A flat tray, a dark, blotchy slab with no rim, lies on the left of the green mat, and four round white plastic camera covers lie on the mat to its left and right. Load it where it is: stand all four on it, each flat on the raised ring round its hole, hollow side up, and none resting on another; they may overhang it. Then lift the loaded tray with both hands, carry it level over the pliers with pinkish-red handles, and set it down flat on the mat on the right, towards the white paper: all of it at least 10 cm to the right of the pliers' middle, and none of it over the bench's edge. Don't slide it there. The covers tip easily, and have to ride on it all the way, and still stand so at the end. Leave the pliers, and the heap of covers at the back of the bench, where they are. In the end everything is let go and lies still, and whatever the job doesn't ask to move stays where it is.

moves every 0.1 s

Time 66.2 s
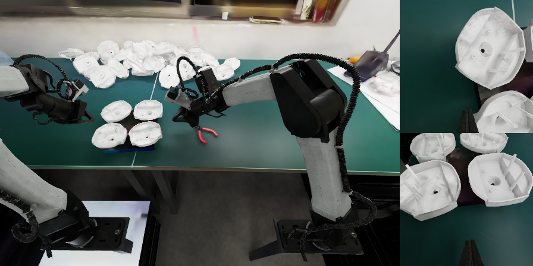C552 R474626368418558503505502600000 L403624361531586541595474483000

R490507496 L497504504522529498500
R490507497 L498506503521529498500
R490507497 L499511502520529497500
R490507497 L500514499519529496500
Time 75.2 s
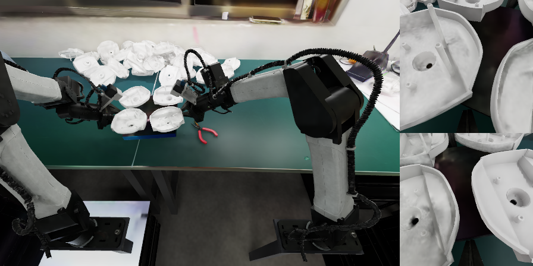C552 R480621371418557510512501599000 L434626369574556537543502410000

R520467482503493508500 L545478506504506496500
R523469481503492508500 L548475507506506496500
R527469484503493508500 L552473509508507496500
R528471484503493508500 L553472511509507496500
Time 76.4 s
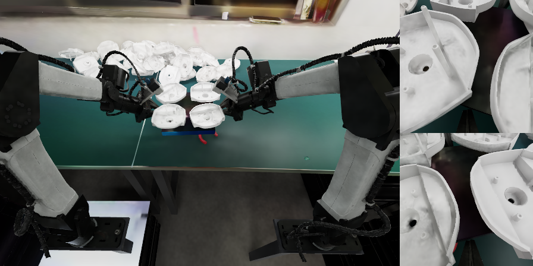C552 R515619371419557516520500598000 L468624371578557527533500406000

R519481476499492509500 L553479524512505494500
R519481475498491509500 L554475527513505493500
R519483474498492509500 L555469529515505493500
R519484473497492509500 L556465528517505492500
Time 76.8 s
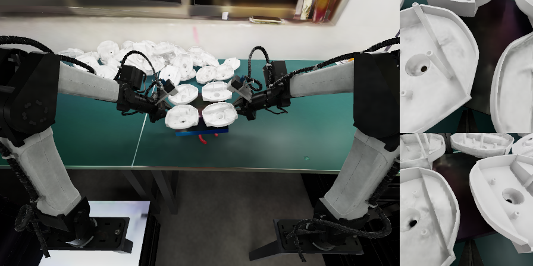C552 R526618372419556519522499598000 L480626372578558524531498405000

R519485472496492510500 L557464526517505492500
R518486472495492510500 L558464526517505491500
R518487473494493510500 L560463525517505490500
R517487475494493510500 L560462525518505490500
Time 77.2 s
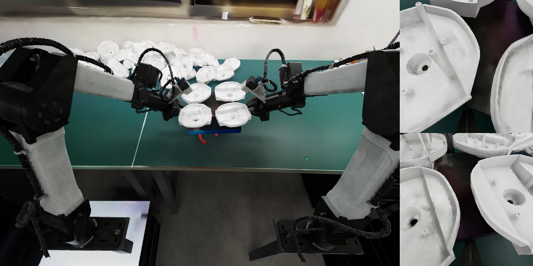C552 R538618372419556520524500597000 L492626374578558522529498404000

R516486477494494511500 L561460524518505490500
R516485480494494512500 L562458524518505489500
R519486482493495512500 L566458524518505489500
R521489483492496513500 L569459522517505489500
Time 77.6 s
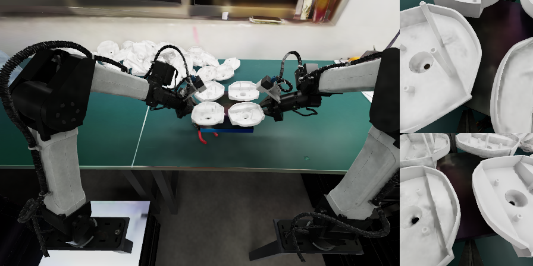C552 R550617372420555523526499596000 L504625376579558522527499404000

R523496481490497513500 L571461520517505489500
R512498478489496513500 L560461517516505488500
R509496477489496514500 L560462516515505488500
R509491478490497515500 L563462516515505488500
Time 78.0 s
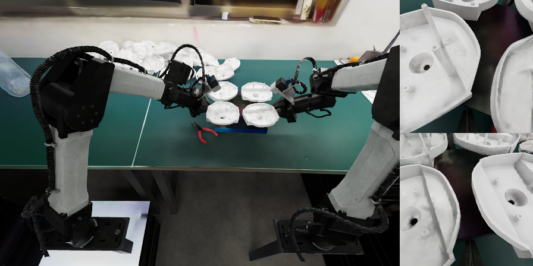C552 R562620372420556524528500596000 L516625378579557520525499403000

R514489479490498516500 L570462515515505488500
R519490480490500515500 L573466511514506489500
R520492480489500515500 L572470509513506490500
R509491480489499516500 L561472507512505490500
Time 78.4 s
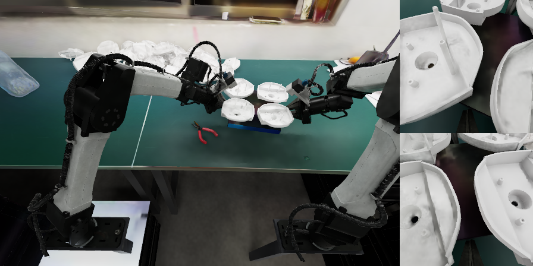C552 R576621372421556527532500595000 L530624381581555520523502403000

R506493480489499516500 L557476506510504491500
R505495479488499515500 L556478505510504491500
R506498480489500515500 L555481507510504491500
R505501480488501514500 L553485504510504491500
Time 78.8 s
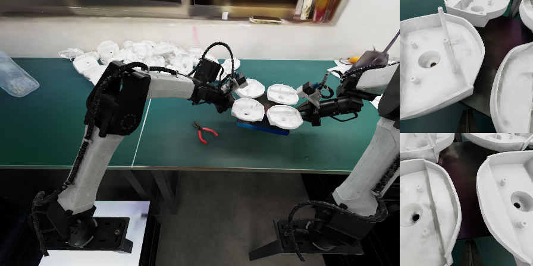C552 R585624372421555527533500594000 L540626383581555520522503402000

R500505481489500513500 L544488505511502491500
R496508484491500512500 L536489509512501491500
R489510483491499512500 L530490507512501491500
R484512482490499512500 L529488508513502489500
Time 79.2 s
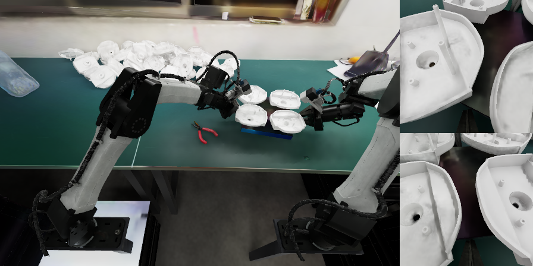C552 R588629371421555527533501594000 L543633382580557518521501402000

R481512482490500512500 L529485506514502488500
R479513480489500513500 L531483504514503487500
R478512478488500514500 L530486501513504488500
R478511478488500514500 L530488498512504488500
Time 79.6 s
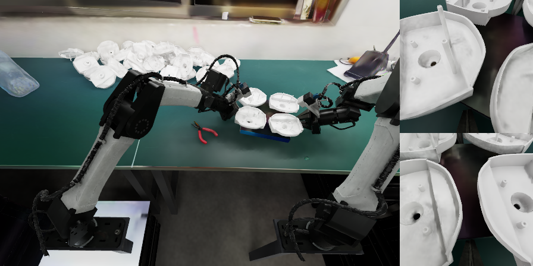C552 R588634371421555527533500595000 L544637383580557519522502403000

R478506479488500514500 L529488497512505489500
R478503479488500513500 L528488497511504489500
R479502480488500513500 L528486498511504489500
R479502479488500513500 L527487498511504490500
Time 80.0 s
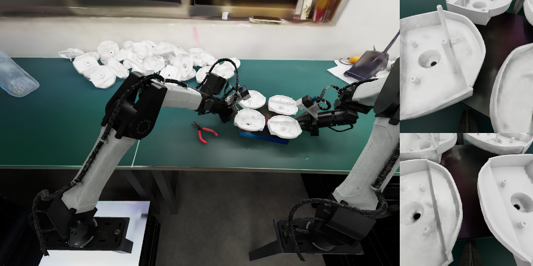C552 R588636371421555527533500595000 L544640383580557519522501403000

R479503478488500513500 L526488498511504490500
R479504478488500512500 L526489498510504491500
R480503478488500512500 L525488498510504491500
R480502478487500512500 L525486499511504491500
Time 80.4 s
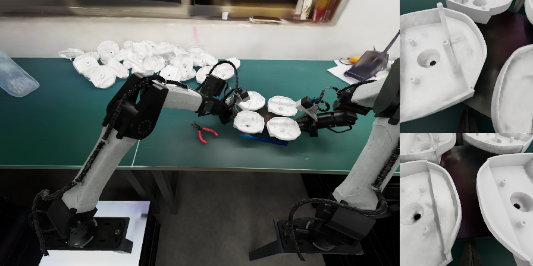C552 R588638371421555527533500595000 L544641383580557519522501403000

R480501478487500513500 L525485499511504491500
R480501478487500513500 L525485499511503491500
R480501478487500513500 L525485499510503491500
R480501478487500513500 L525485499511503491500
R480501478487500513500 L525485499511504491500
R480501478487500513500 L525485499511504491500
R480501478487500513500 L525485499511503491500
R485498481489501511500 L515482510511500492500
R490494483490501509500 L505479521511497494500
R494491485491502507500 L498476528512495495500
R498494484490502508500 L494472528512495494500
R502496482489502508500 L490467528513496493500
R510487481491506508500 L483465530512497494500
R515480479492510508500 L476462532511497495500
